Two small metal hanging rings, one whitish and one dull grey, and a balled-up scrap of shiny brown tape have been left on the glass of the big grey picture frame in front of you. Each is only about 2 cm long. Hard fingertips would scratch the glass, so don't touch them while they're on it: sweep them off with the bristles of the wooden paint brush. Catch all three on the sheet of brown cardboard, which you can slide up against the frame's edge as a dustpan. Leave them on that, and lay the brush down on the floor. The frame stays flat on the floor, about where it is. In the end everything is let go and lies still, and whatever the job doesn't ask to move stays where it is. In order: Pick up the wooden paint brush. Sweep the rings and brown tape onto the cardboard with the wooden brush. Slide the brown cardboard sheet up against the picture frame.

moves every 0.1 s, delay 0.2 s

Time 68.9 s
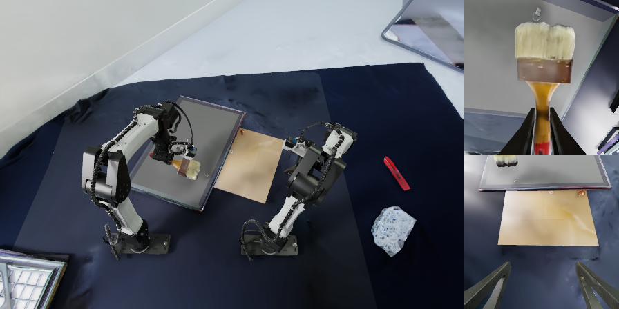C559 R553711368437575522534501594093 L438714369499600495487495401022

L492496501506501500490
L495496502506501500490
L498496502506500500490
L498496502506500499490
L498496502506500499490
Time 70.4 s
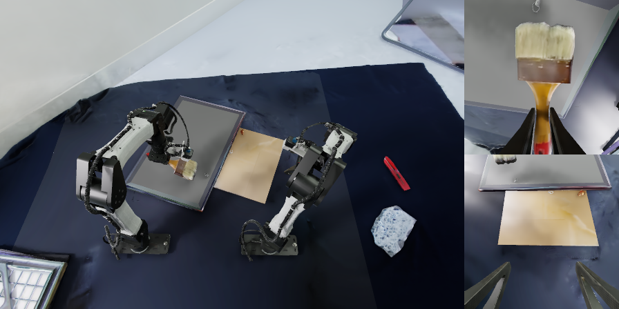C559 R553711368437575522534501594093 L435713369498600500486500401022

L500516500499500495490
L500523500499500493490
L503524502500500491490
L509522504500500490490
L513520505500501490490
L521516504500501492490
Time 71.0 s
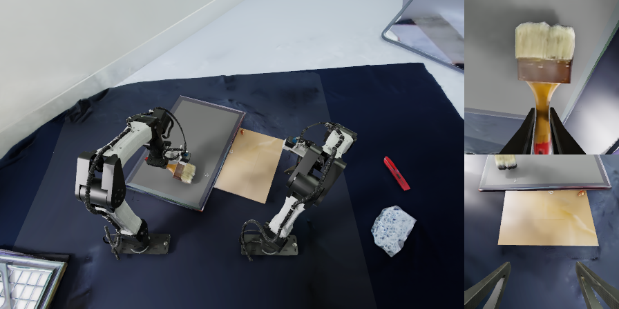C559 R553711368437575522534501594093 L433720368501600499487499401022

L527514501499501493490
L536512498498500495490
L545511495497499495490
L550511493496498496490
L550511493496497496490
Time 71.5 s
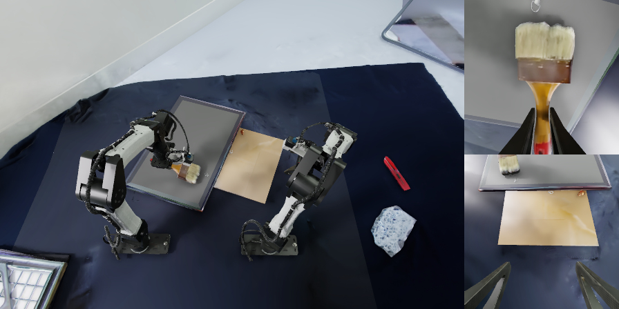C559 R553711368437575522534501594093 L440723368506600502484503401022

L549510494496496497490
L550508496497495497490
L551506498497495497490
L551505498498495497490
L538490500498495497490
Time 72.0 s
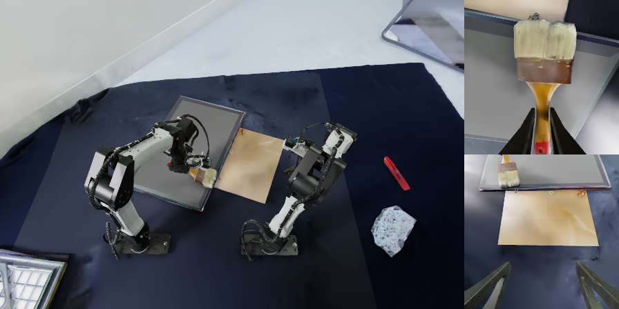C559 R553711368437575522534501594093 L459725365506600500483501402023

L525474502498495497490
L510463502498495498490
L500460497496496499490
L486463493494497500490
L476462493494498500490
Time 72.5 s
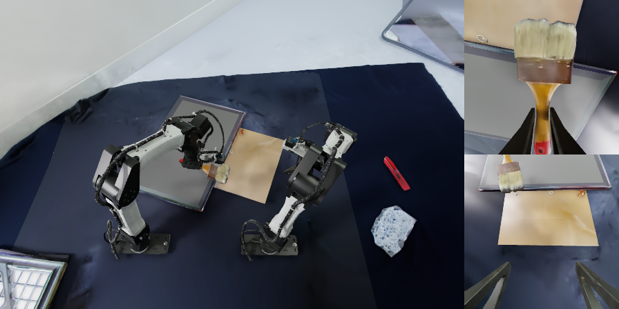C559 R553711368437575522534501594094 L466716367509600503485505401023

L470460495495499500490
L470460495496501499490
L482471492496502499490
L492483490496502499490
L501492489496503499490
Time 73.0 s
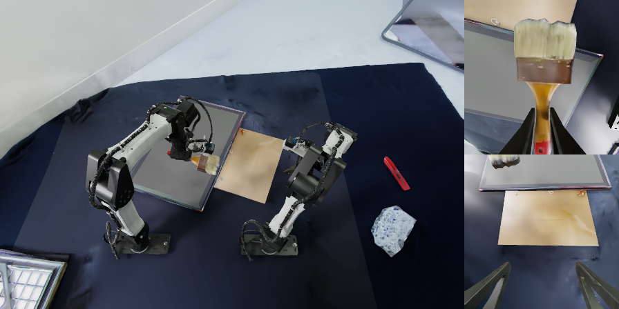C559 R553711368437575522534501594094 L455704369507600503489504401023

L504494492496502498490
L505494494497502498490
L505494494497501498490
L505495496498501498490
L504497497
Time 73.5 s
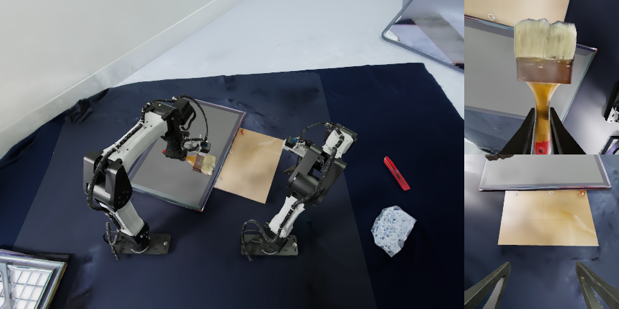C559 R553711368437575522534501594094 L454703367507600501487502401023

L503499498
L502500499
hold
hold
hold
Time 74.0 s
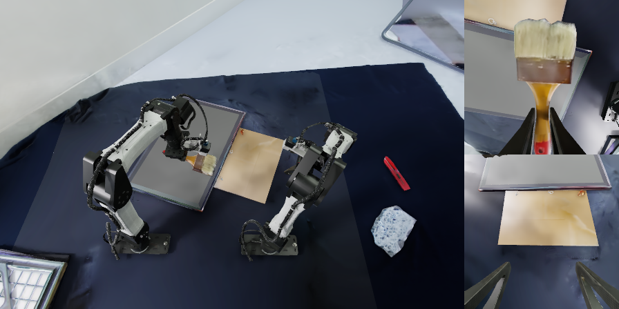C559 R553711368437575522534501594094 L455702367509600499487500401022

L486504501501495498490
L472508501502490497490
L460512500503486495490
L455513502504483495490
L459513505506484494490
L461514507507485493490
L461514507507485493490
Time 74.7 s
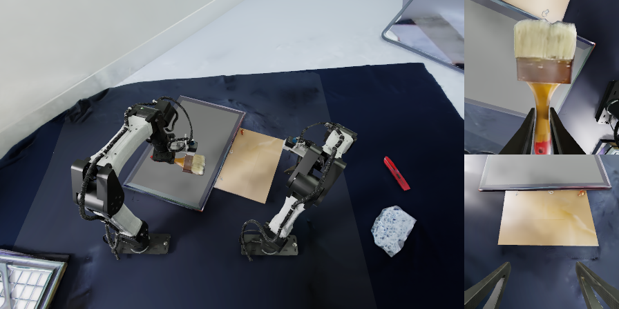C559 R553711368437575522534501594094 L440705365512599501505500400022

L460514507507486494490
L461514507507486494490
L461514506507486494490
L460514506507486494490
L460514506507486494490
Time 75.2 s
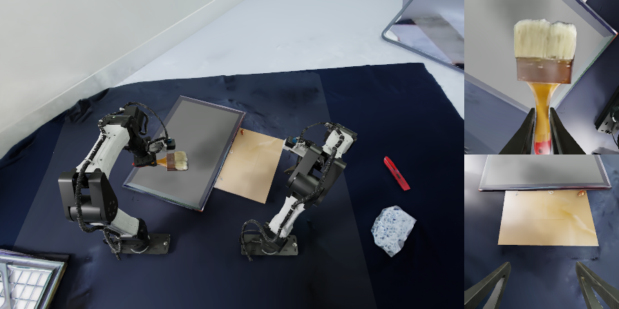C559 R553711368437575522534501594094 L421710365519598508530502405022

L460514506507486494490
L459515506507486495490
L459515505507487495490
L459517505506487494490
L460520505505487494490
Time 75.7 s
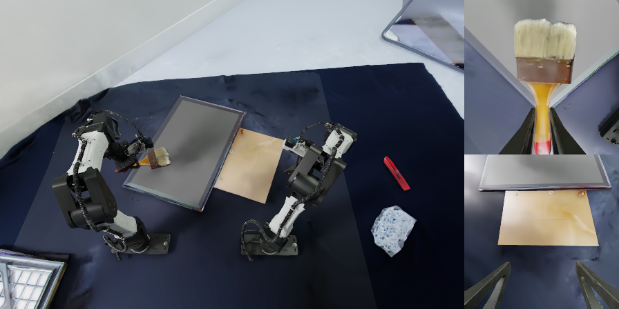C559 R553711368437575522534501594094 L405712365522596518549505413022

L460523504504486494490
L460522504505486494490
L459521504505486494490
L458521504505485493490
L457520505505485494490
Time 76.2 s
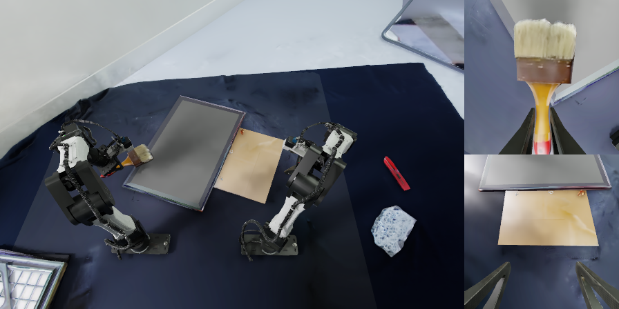C559 R553711368437575522534501594094 L388717365523594527567505426022

L455517507506485495490
L453513510507485496490
L456515510507486496490
L461519509506487496490
L473516507505490497490
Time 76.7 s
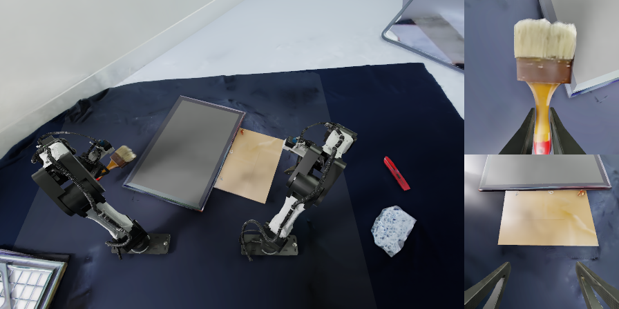C559 R553711368437575522534501594094 L371723365524591534581501441022

L483519507504493498490
L489520507504495499490
L492524506503496499490
L494526503502496498490
L497524500501496498490
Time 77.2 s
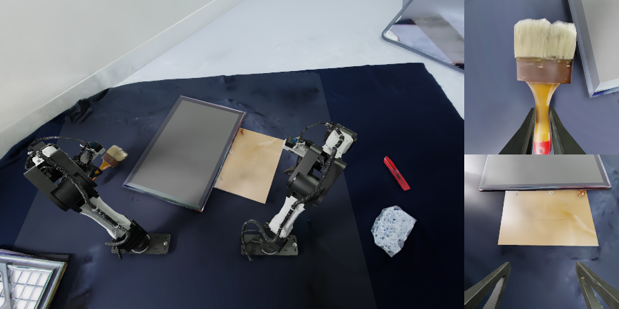C559 R553711368437575522534501594094 L365728367522590538584502446022

L499522499501496497490
L499521499501496498490
L500522499500496497490
L500523498500497497490
L500522498500497497490
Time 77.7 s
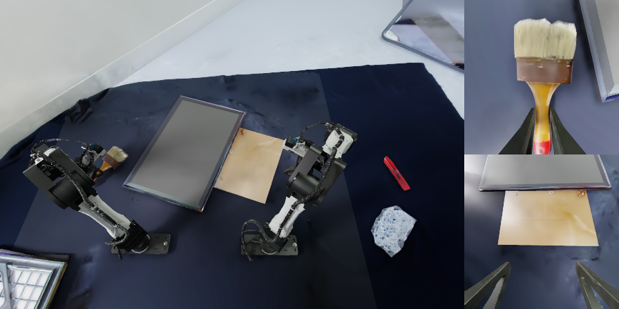C559 R553711368437575522534501594094 L364733367522589539584503446022

L501521497500497497490
L501518497500497497490
L501515497500497497490
L501514497500497497490
L502513497500497497490
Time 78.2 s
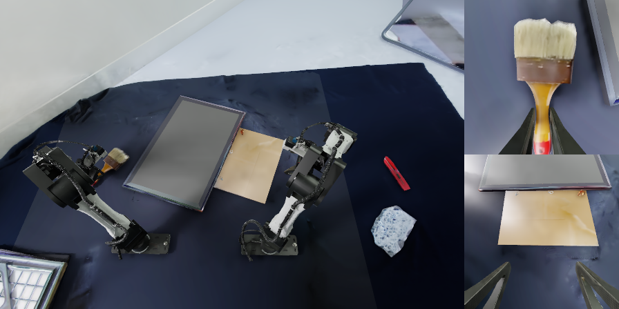C559 R553711368437575522534501594094 L364735367522589539584503446022

L502513497500497497490
L502513497500497497490
L502512497500497497490
L500507499
L500503500
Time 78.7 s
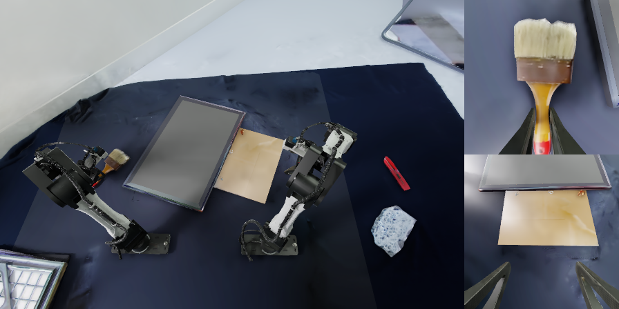C559 R553711368437575522534501594094 L364737367523589540585501448022

L501504499
L501504498
L501504498
L501504498
L501503498
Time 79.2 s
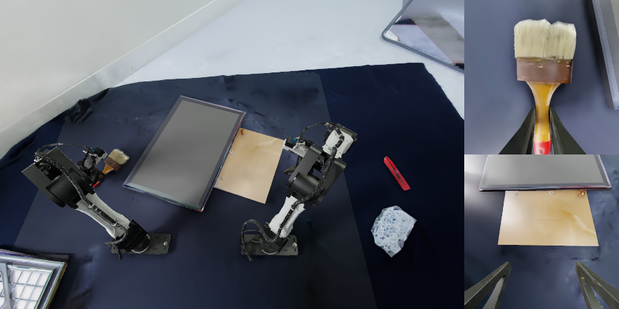C559 R553711368437575522534501594094 L364737367523588541586501449022

L501503498
L501503498
L501503498
L501503498
L501503498
L501502498
L501502498
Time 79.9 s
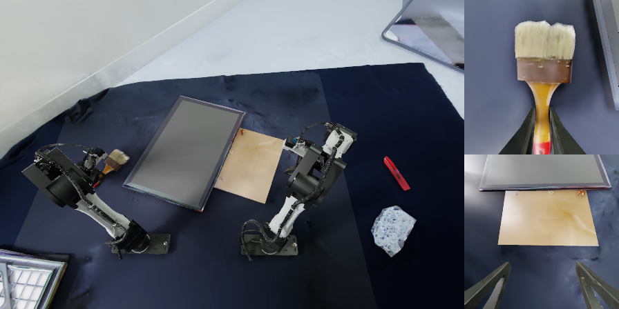C559 R553711368437575522534501594094 L364738367523588541586501449022

hold
L500501499499500501535
L500501499499500501535
L500499499499500501527
L499497499
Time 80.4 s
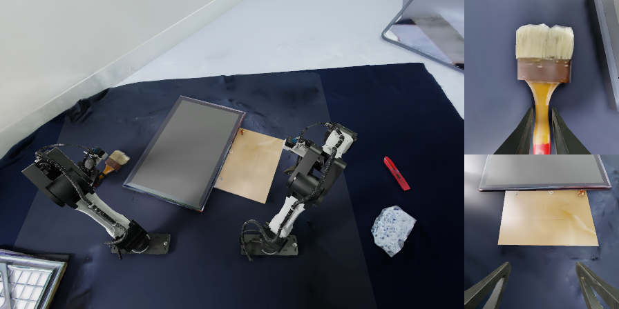C559 R553711368437575522534501594094 L364739367524588541586501449055

L500498499
L500498499
L499498499
L499484498499500501505
L498469498499500501505
L499456498499500501520
L498442502501500501518
L497434506504500502526
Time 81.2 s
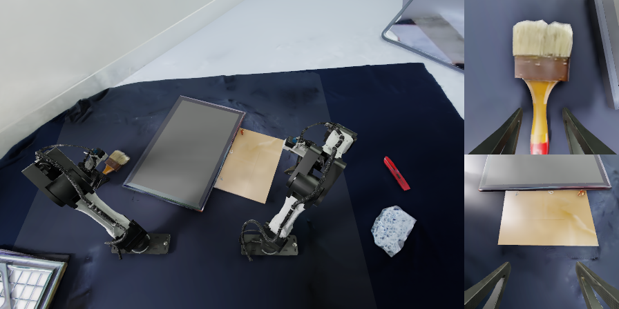C559 R553711368437575522534501594094 L365735365525590537586497449073

L499433505504501502517
L502450503503501501509
L504465501
L504476501
L502479502504500501500
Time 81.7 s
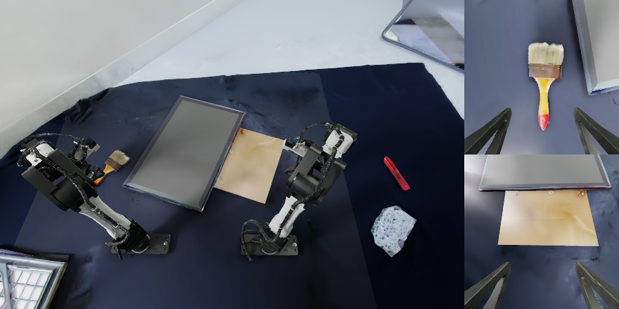C559 R553711368437575522534501594094 L364722366524590537586498450093

L500478505505500502500
L499478506505500502500
L499480506505500502500
L498485505504500502500
L500492504503500500500
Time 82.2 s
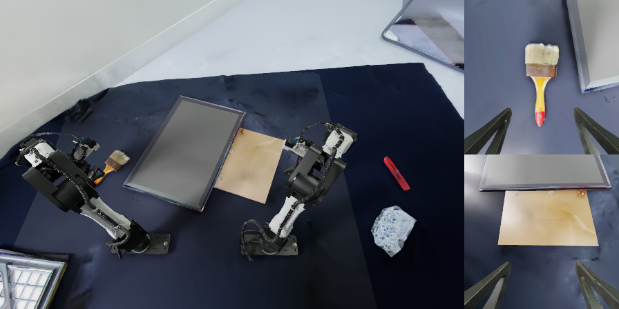C559 R553711368437575522534501594094 L364719366523590537586499450093

L501497503
L501500503
L501500502
hold
hold
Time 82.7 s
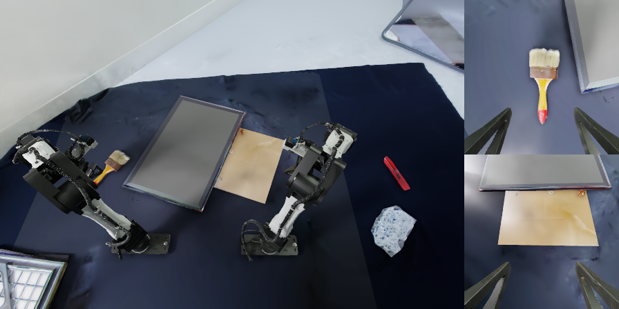C559 R553711368437575522534501594094 L364717366523589540586501449094

hold
hold
hold
hold
hold
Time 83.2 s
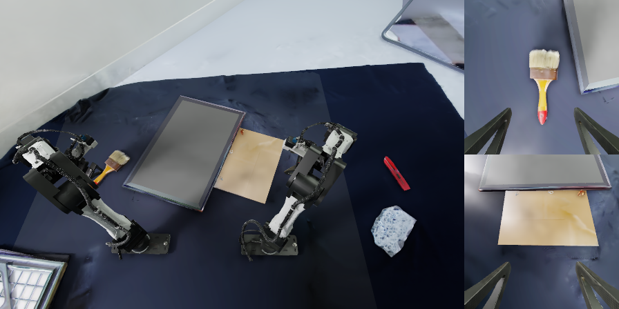C559 R553711368437575522534501594094 L364717366523589540586501449094

hold
hold
hold
hold
hold
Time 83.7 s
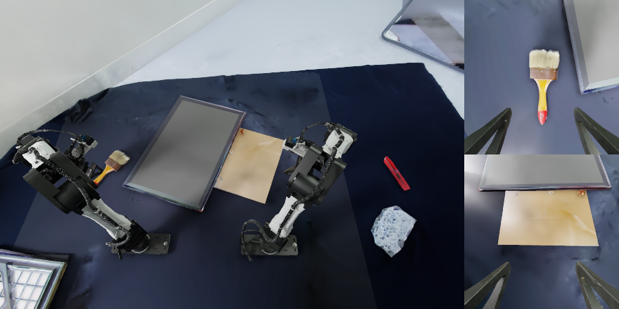C559 R553711368437575522534501594094 L364717366523589540586501449094

hold
hold
hold
hold
hold
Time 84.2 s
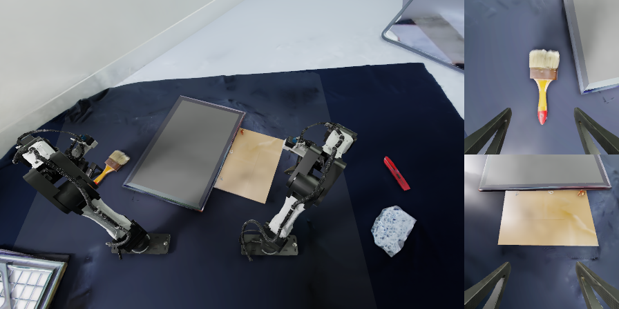C559 R553711368437575522534501594094 L364717366523589540586501449094

done
